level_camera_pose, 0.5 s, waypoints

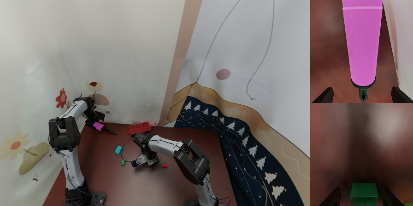R -18 847 320, 2 100 -1, -45 2 89, 56. L -391 793 552, 11 99 7, 43 -11 89, 78. Camera 865, 0 72 70, 100 -1 0
R496712330502600499455502589056 L402698388511599507543489589078

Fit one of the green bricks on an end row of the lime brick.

R495711330502600500454501589056 L400690390508599514542484589078
